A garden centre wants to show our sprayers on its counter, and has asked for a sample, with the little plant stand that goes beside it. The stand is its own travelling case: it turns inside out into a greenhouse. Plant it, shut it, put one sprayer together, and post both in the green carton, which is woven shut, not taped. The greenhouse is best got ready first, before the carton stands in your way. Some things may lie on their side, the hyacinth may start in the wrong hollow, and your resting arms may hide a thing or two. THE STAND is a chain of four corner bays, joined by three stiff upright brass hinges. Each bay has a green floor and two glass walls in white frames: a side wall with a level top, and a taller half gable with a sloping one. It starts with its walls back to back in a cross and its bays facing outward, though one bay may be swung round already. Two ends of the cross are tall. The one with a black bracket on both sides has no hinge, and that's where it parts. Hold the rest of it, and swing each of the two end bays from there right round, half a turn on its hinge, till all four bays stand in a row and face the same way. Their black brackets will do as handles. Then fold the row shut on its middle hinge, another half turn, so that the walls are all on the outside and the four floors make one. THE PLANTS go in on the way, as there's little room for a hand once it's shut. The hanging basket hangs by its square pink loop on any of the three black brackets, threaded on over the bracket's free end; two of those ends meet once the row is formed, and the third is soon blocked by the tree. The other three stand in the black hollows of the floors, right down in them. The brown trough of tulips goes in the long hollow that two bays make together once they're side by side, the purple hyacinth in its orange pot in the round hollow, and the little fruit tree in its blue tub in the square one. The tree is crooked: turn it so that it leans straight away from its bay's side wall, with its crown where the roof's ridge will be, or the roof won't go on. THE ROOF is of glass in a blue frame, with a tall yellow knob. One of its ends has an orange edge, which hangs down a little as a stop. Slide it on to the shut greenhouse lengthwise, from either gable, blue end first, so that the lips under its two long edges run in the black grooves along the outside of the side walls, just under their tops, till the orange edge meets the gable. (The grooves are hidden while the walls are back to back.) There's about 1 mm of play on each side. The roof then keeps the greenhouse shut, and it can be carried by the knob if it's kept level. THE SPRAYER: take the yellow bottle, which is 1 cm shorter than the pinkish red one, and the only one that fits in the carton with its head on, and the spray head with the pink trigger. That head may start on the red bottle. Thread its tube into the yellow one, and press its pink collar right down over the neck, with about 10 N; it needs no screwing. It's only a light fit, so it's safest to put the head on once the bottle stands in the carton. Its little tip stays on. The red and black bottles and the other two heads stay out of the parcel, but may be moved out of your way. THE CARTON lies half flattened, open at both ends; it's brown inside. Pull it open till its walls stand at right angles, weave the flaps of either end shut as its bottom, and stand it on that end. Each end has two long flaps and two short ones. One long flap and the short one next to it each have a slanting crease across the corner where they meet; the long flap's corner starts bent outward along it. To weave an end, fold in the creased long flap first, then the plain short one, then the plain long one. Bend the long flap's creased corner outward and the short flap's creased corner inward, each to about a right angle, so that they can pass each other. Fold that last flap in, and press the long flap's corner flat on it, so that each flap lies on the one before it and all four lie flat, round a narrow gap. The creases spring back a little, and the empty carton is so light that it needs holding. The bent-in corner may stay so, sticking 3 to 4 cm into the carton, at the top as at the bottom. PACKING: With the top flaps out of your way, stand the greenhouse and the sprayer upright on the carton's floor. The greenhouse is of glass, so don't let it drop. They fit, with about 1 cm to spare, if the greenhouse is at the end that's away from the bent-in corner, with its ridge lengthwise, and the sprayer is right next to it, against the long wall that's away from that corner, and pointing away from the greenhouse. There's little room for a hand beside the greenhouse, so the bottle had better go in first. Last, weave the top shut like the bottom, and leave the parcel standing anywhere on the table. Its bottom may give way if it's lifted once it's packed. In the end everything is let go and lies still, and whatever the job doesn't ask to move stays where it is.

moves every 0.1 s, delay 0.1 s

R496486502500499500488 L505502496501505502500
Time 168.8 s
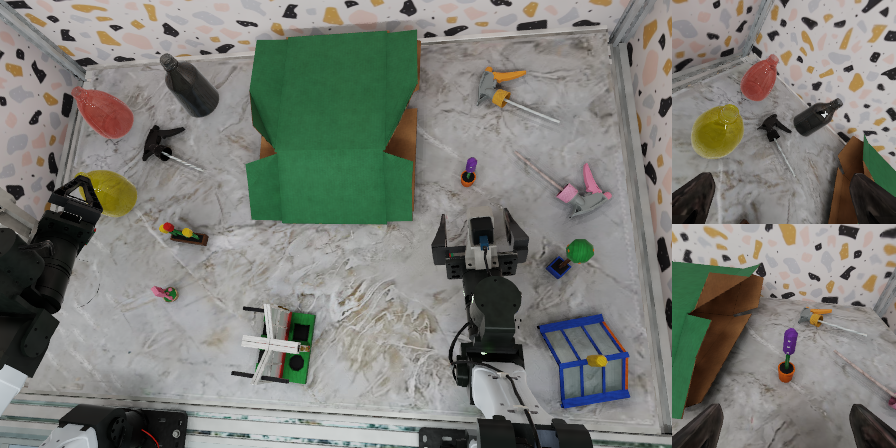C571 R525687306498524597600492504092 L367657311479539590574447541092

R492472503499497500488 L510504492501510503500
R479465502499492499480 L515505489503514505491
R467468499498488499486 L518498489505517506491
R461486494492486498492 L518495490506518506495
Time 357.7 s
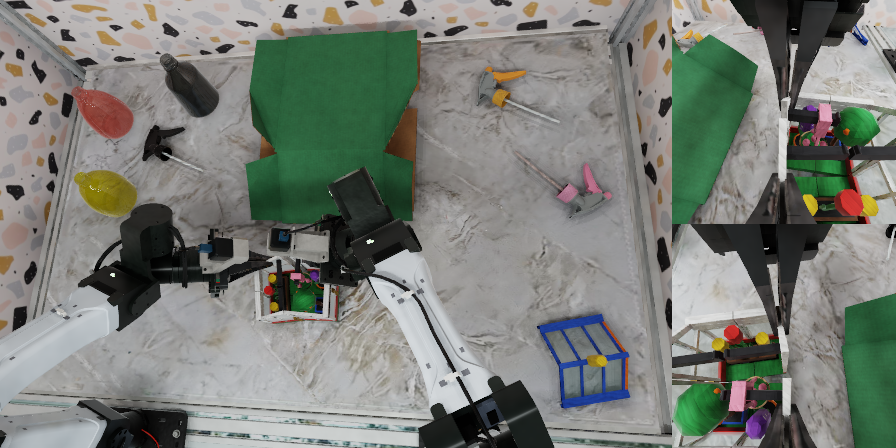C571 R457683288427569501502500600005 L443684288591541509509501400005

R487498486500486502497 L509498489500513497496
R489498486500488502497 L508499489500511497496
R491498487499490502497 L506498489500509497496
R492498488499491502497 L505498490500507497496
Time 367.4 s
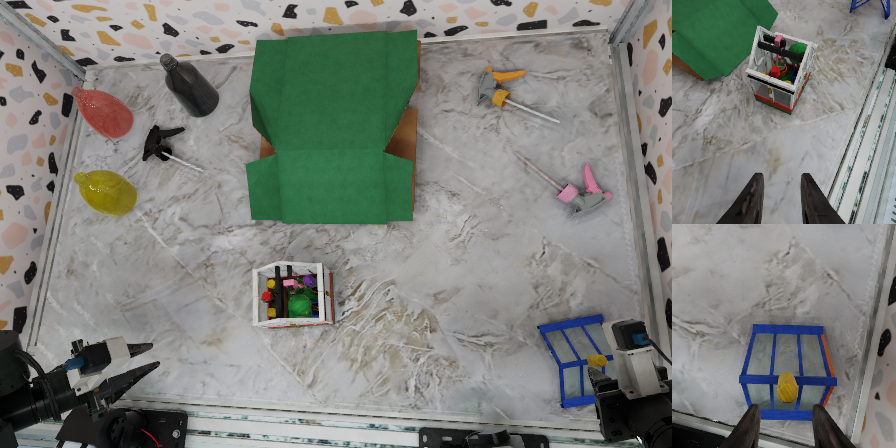C571 R565684247489586549598500521039 L405666251570561539548501412026

hold
hold
hold
hold
hold
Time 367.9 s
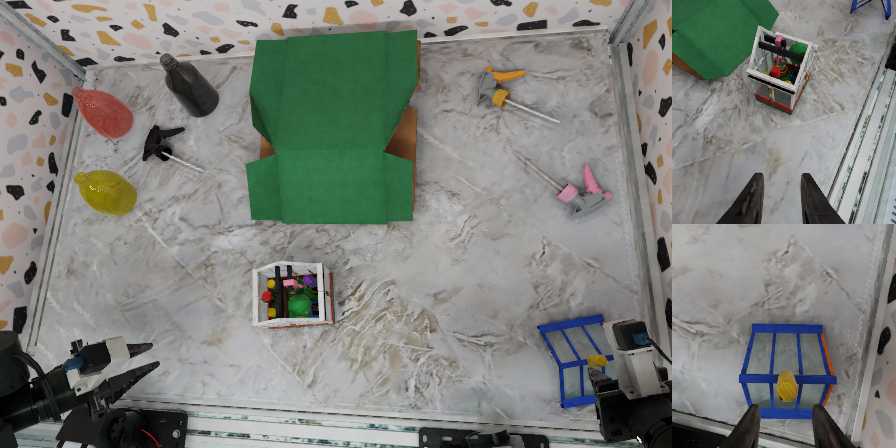C571 R565684247490587549598500520039 L405666251569560539548501413026

hold
hold
hold
R499506503
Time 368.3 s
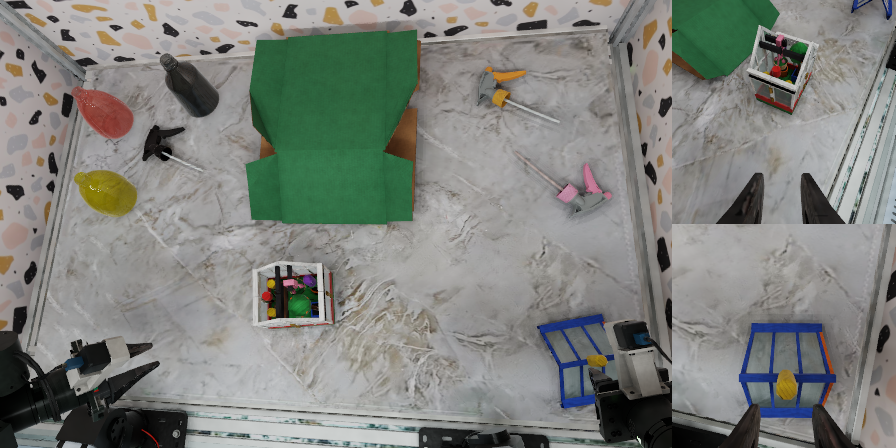C571 R565684246491587549598500519039 L405666251569561539549501413026

R498510506
R498513508
R500510508
R502508508
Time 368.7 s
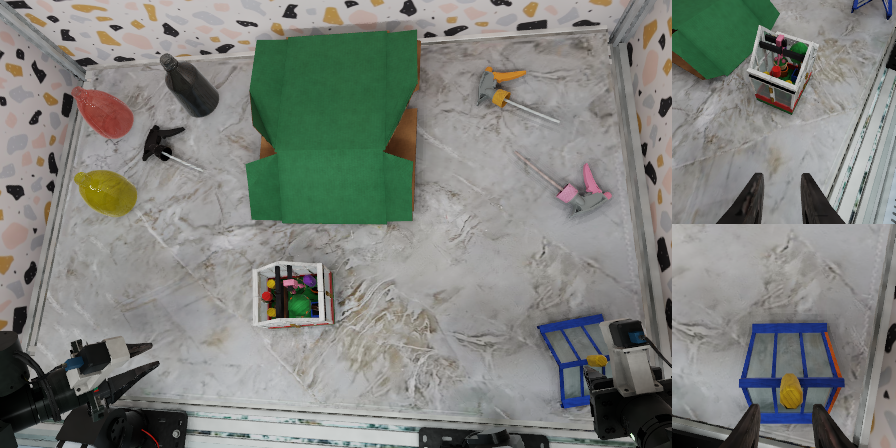C571 R564688247490587548598501518039 L405666251569561539549501413026

R502507508
R501508508
R501508508
R501509507
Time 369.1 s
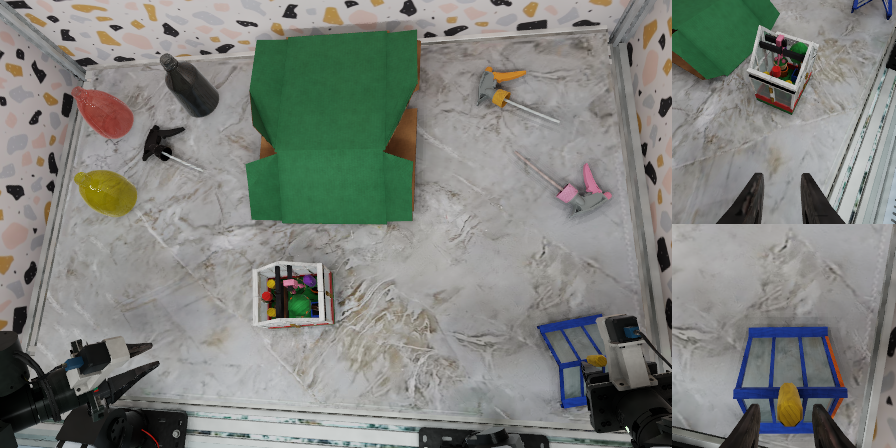C571 R564690249491587549598501518039 L405666251569561539549501413026

R501506506
R501504505
R501502504
R500502503
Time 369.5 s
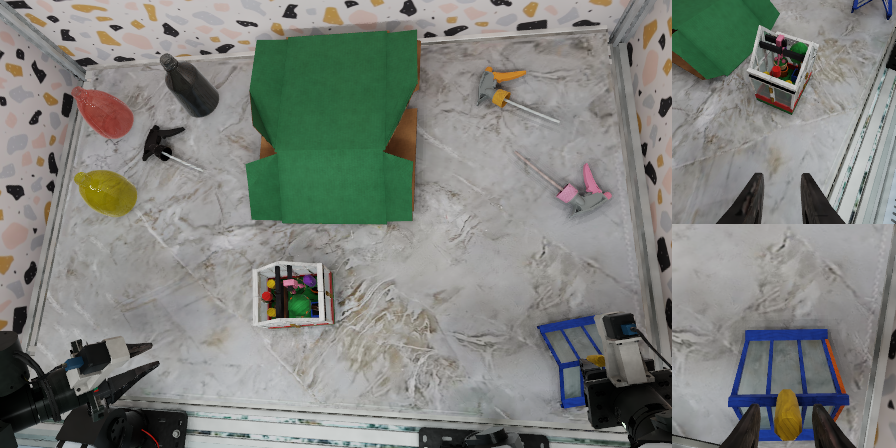C571 R564691249492587549598500517039 L405666251569561539549501413026

R500502503
R499502503
R499502503
R499502503
R499502503
R499502503
R499502502
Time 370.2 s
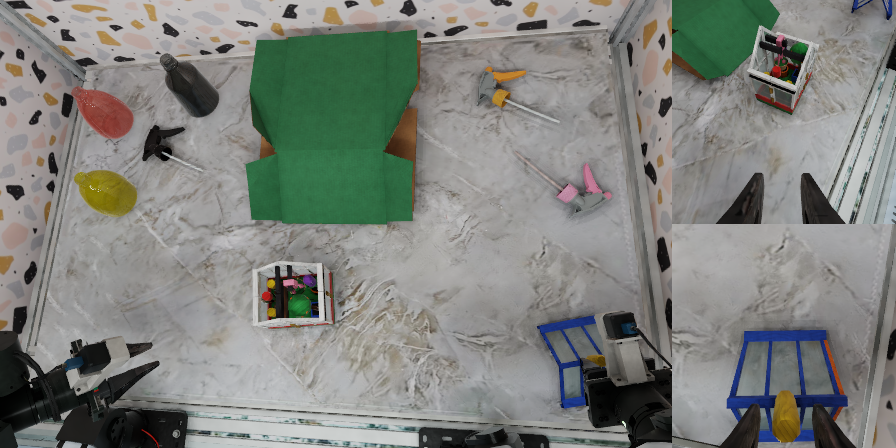C571 R564691250492587549598499518039 L405666251569561539549501413026

R500502501
hold
hold
hold
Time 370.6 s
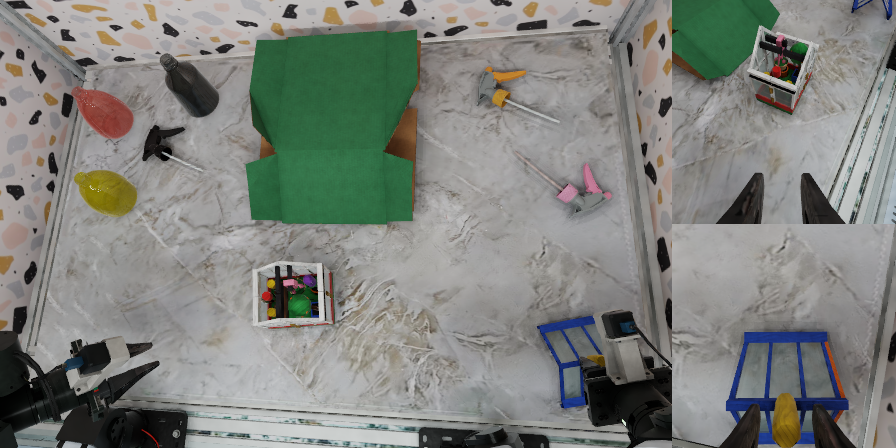C571 R564691250491587549598499518039 L405666251569561539549501413026

R500501500500500501461
R500501500500500501461
R500500500500500501482
R500500500500500501486
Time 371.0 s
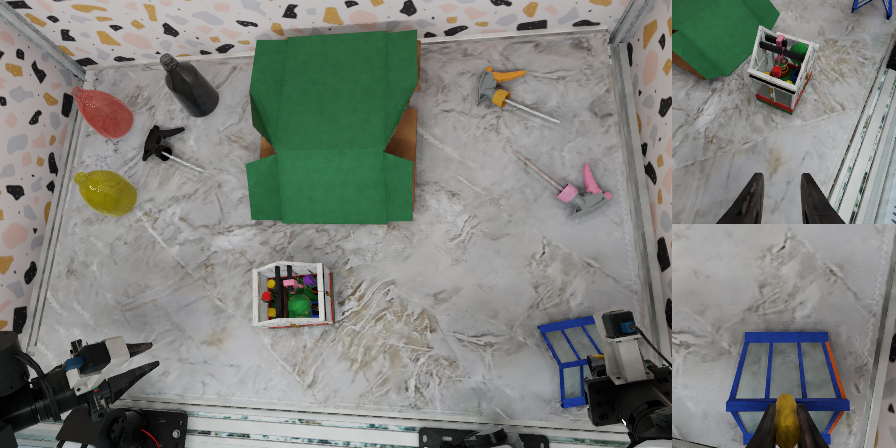C571 R564691250491587549598500518016 L405666251569561539549501413026

R500500500500500501486
R500500500500500501486
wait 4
R500488500
R500476500
R500463503500498500490
R500454507501497499490
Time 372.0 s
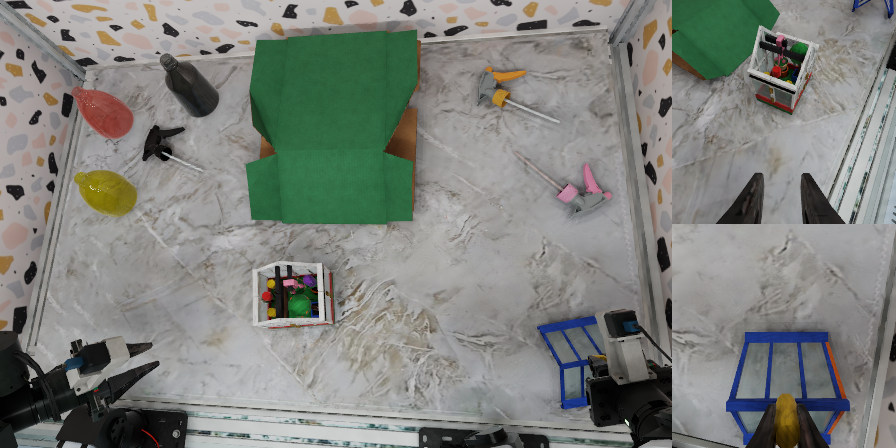C571 R565687250490587548598501518016 L405666251569561539549501413026

R496451522501490500490
R491452535500485501490
R486461541499483502490
R484469538499485502490
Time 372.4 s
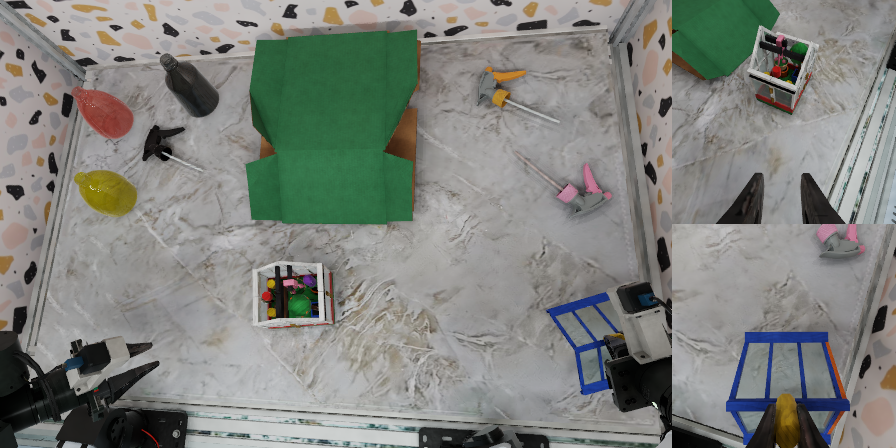C571 R565673261485587547594498534016 L405666251569561539549501413026

R483474534499487502490
R488481521499492502490
R487483523500492501490
R483483526500491500490
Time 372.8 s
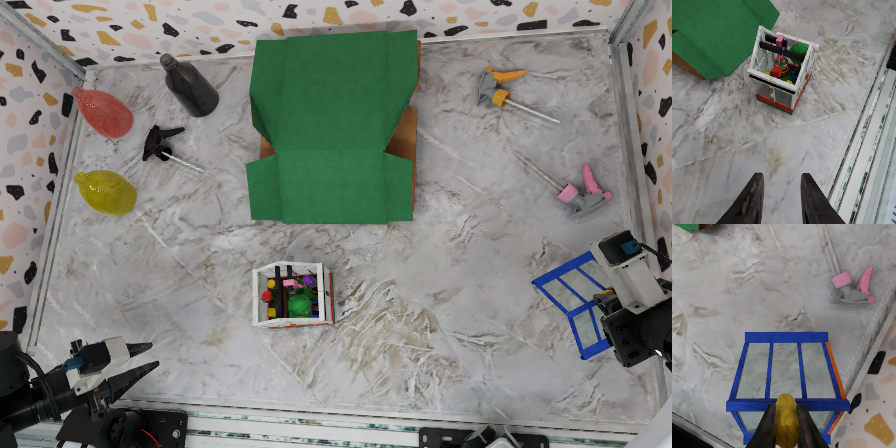C571 R561668270477587543589501546016 L405666251569561539549501413026

R479480534501487500490
R485483526502491499490
R484485523502492500490
R480486524501491500490
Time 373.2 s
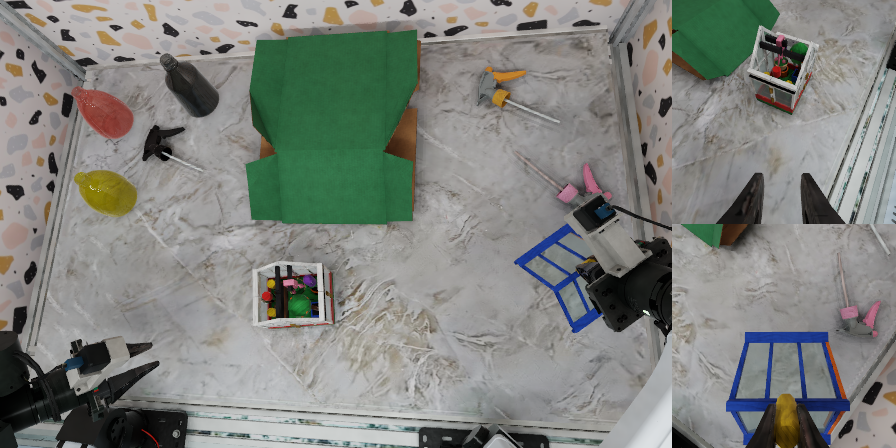C571 R556665280471587539582501557016 L405666251569561539549501413026

R475484532502488500490
R481486525502492500490
R479487521502493500490
R475487522501492500490
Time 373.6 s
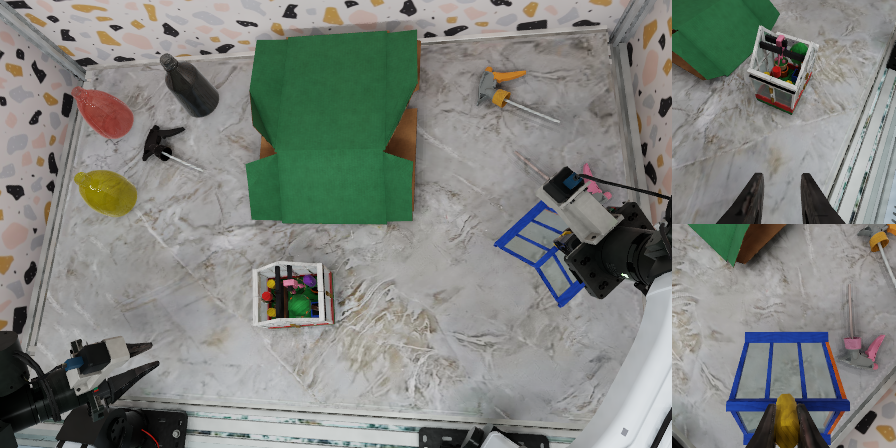C571 R549663289467587536575501566016 L405666251569561539549501413026

R470486528502489499490
R477488522502492500490
R477490518502493500490
R473490518501492500490
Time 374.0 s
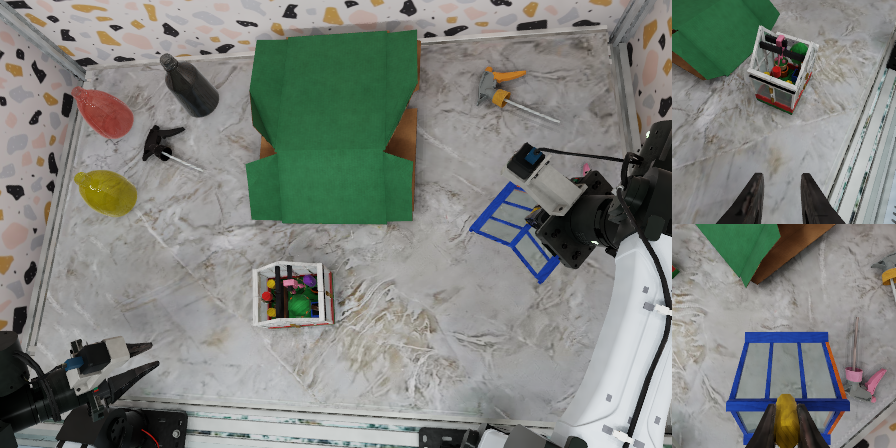C571 R540662297463587531566501575016 L405666251569561539549501413026

R467489523502490500490
R473490518502492500490
R473491515502493500490
R471491515502493500490
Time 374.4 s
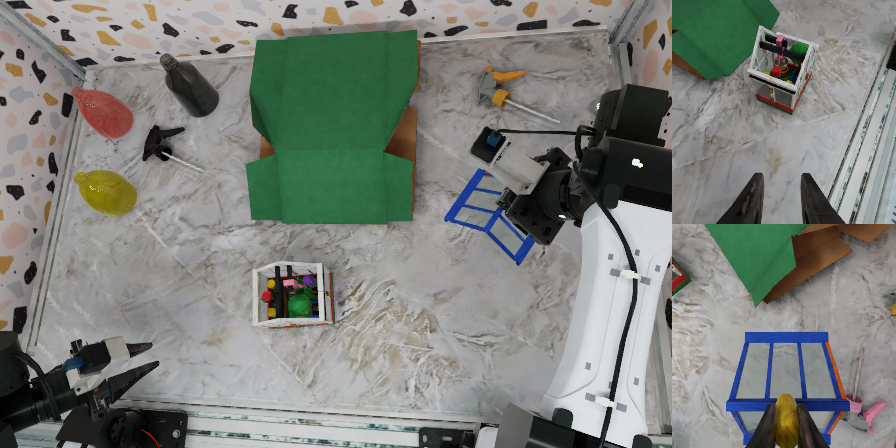C571 R531661303460588527558502582016 L405666251569561539549501413026

R465490519502491500490
R471491515502493500490
R472493512502493501490
R469493510502493501490
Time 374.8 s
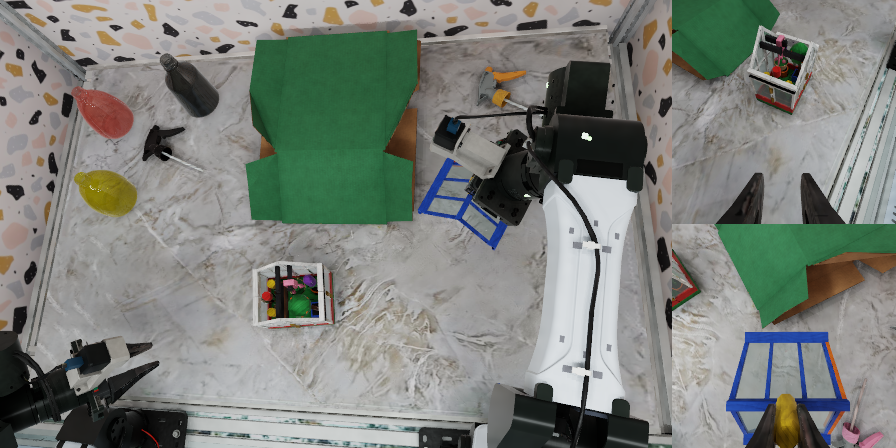C571 R521661308457588523549501587016 L405666251569561539549501413026

R462492514502491500490
R469492511502493500490
R469494509502493501490
R469494506502493501490
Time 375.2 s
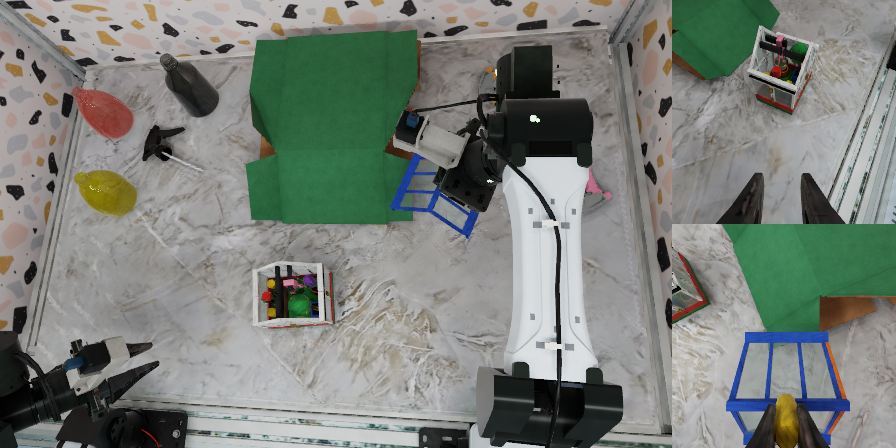C571 R509661311455588518540502592016 L405666251569561539549501413026

R462494509502492501490
R469493507503493501490
R467494505502493501490
R467495503502494501490
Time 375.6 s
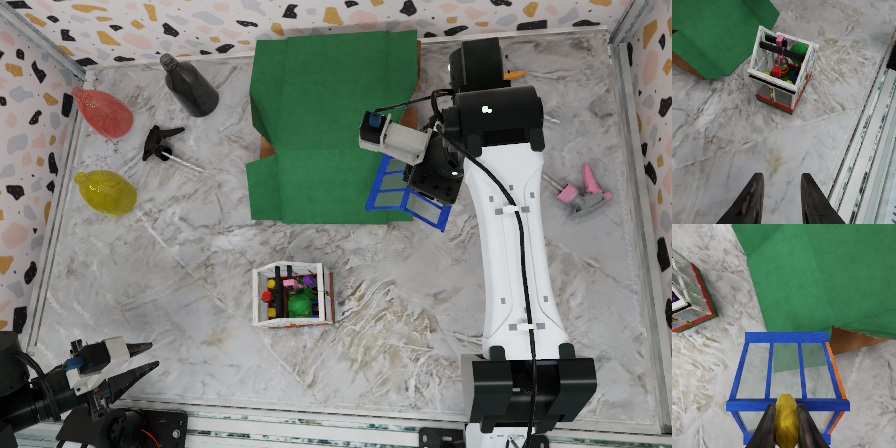C571 R498661313454588513531502595016 L405666251569561539549501413026

R460495505503492501490
R468495503502494501490
R467495503503494501490
R467495502503494501490
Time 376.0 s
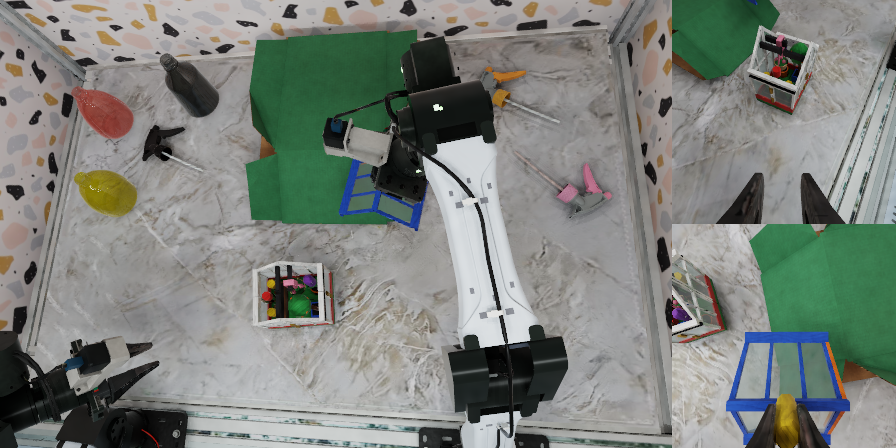C571 R487662314453588509523502597016 L405666251569561539549501413026

R461495501503492501490
R469495501503494501490
R467496498502494501490
R467497496502494501490
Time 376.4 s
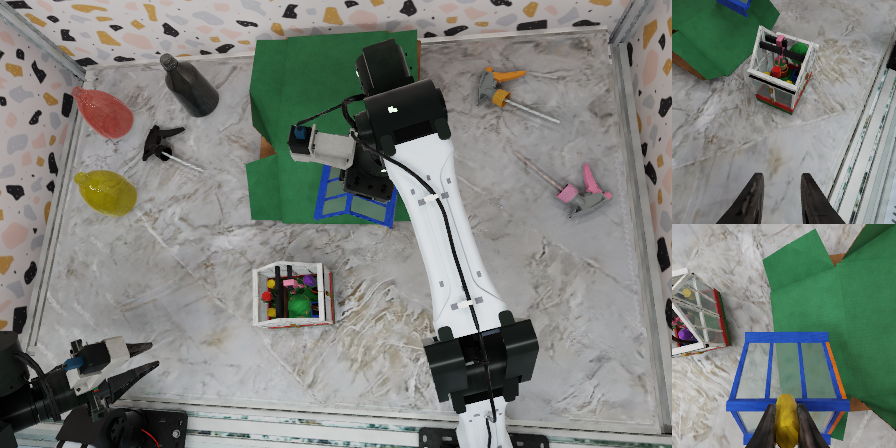C571 R477663313452588506515501599016 L405666251569561539549501413026

R461497496502493502490
R469497497502494502490
R468497495502494502490
R467496493502494502490
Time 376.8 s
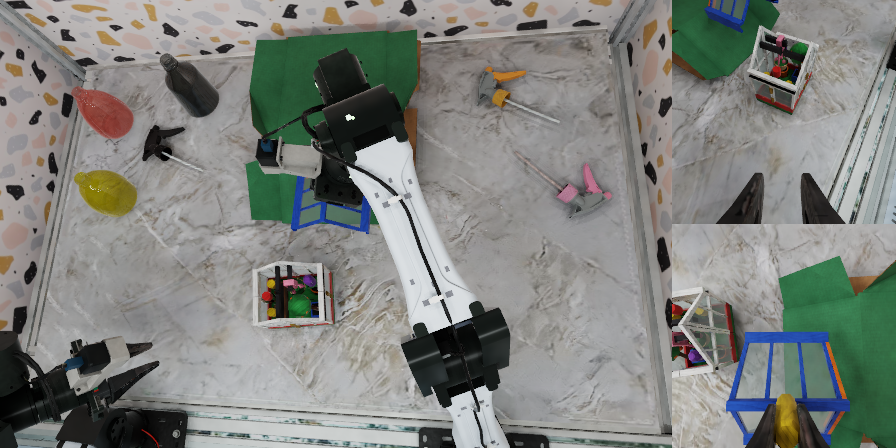C571 R465665311452588501506502600016 L405666251569561539549501413026

R461497491502493502490
R469496493502494502490
R471497492502495502490
R476497493502496502490
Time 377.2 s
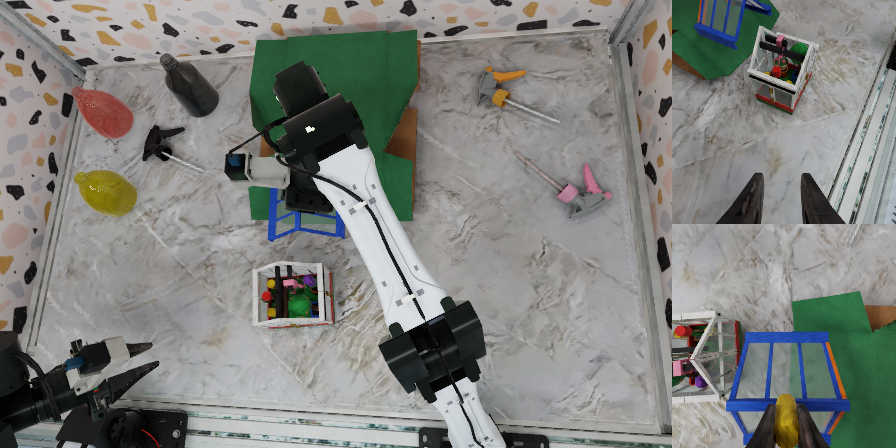C571 R455666308452588498499502600016 L405666251569561539549501413026

R476496494502496502490
R477496495502496502490
R481496496502497502490
R489498494
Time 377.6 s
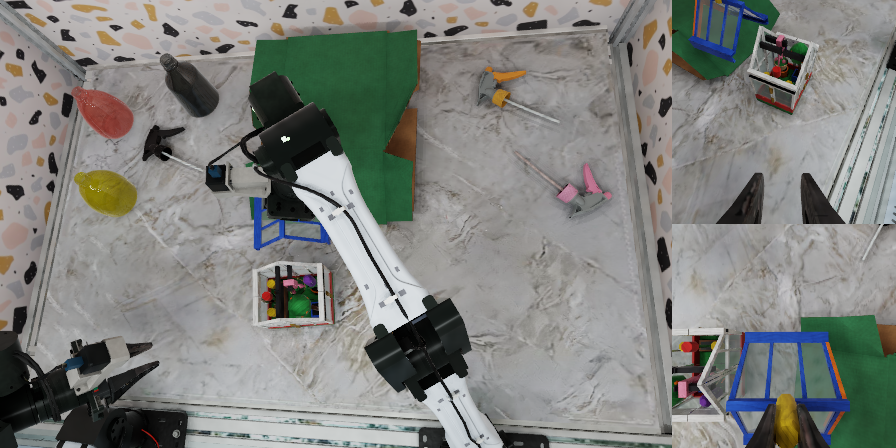C571 R448667305452588495494502600016 L405666251569561539549501413026

R496497494
R499498494502500502490
R498489494505500503490
R497479495508500505490
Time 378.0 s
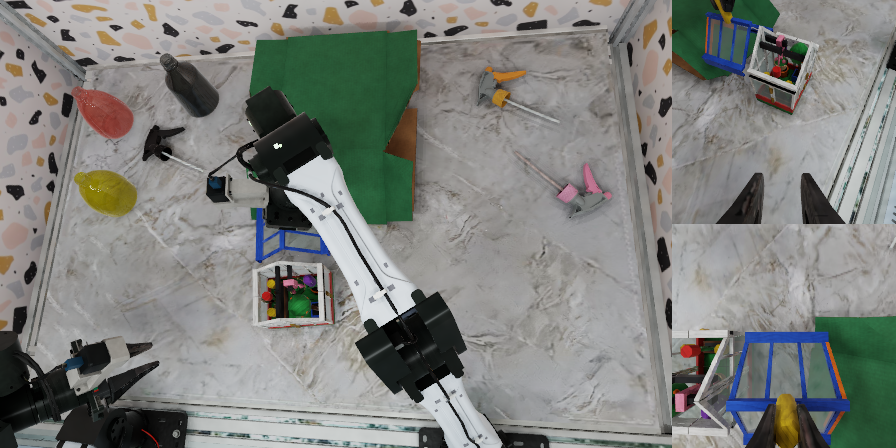C571 R448674303455589490494508599016 L405666251569561539549501413026

R496476495508500506490
R497478495508500506490
R497480499507500505490
R497481501506500505490
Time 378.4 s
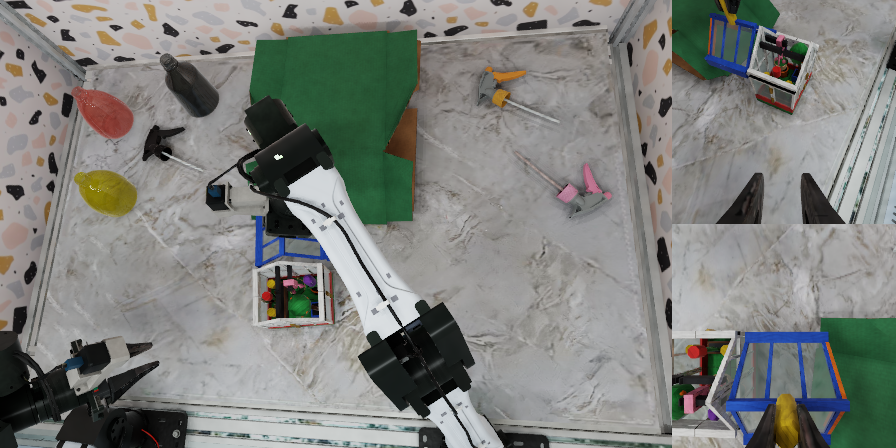C571 R448673300454588492493506600016 L405666251569561539549501413026

R496480503506500505490
R496480502506500504490
R497481501505500504490
R497481501505500504490
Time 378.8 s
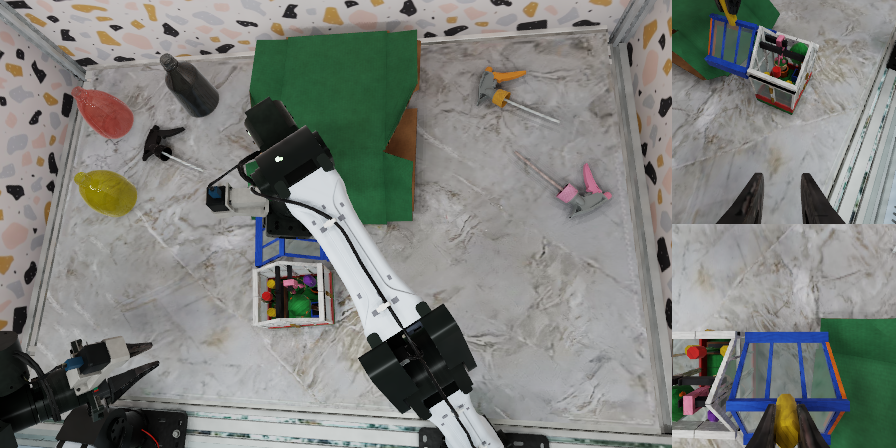C571 R447673300454588492494505600016 L405666251569561539549501413026

R497481501505500504490
R497481501505500504490
R497480501505500504490
R497481501505500504490
R498483501505500504490
R498487502504500503490
R498490502503500502490
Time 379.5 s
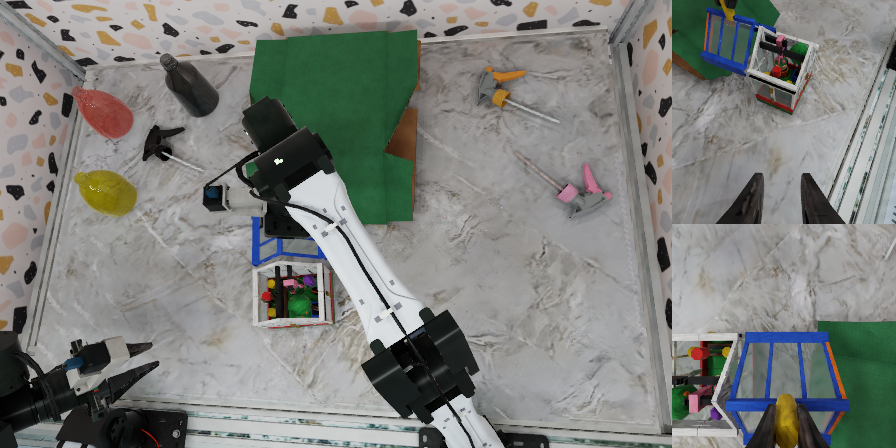C571 R447670301452588495494502600016 L405666251569561539549501413026

R498493501
R499493501
R499493501
R499493501
R499493501
R499493501
R499493501
R499493501
R499494502
R499495502
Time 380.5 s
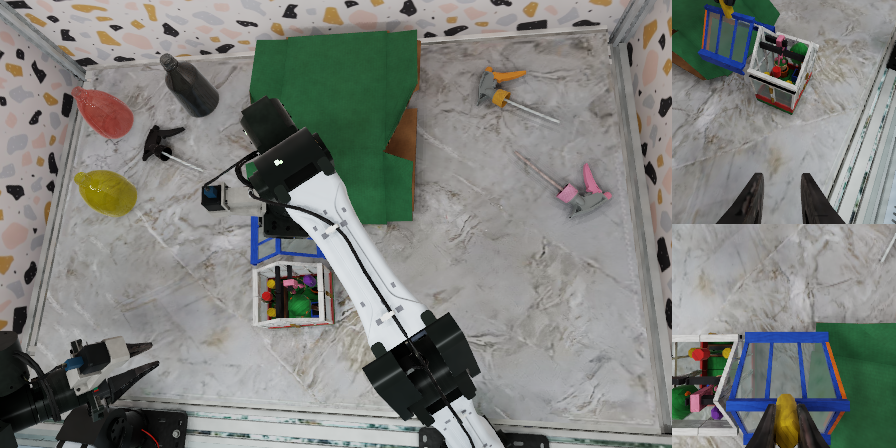C571 R447670300452588495494502600016 L405666251569561539549501413026

R499495502
R499495502
R499495502
R499495502
R499495501
R499496501
R500498501
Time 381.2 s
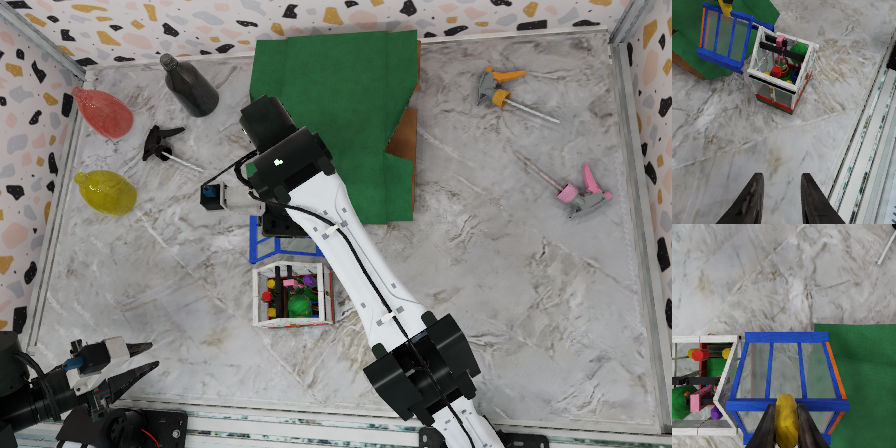C571 R447669301452587496494501600016 L405666251569561539549501413026

R500498501
R500497500
R500497498
R500497497
R500498496
R500500496501499501490
R501504495
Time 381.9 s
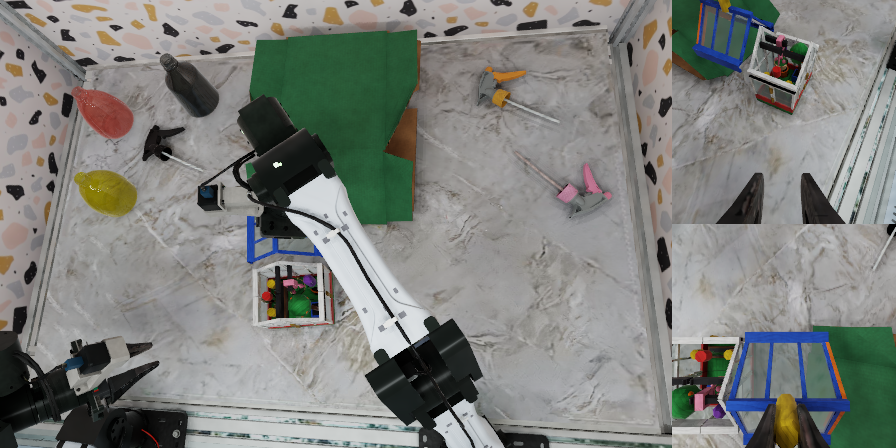C571 R446667300451587497493499600016 L405666251569561539549501413026

R501505497
R500505498
R500504499
R500504499
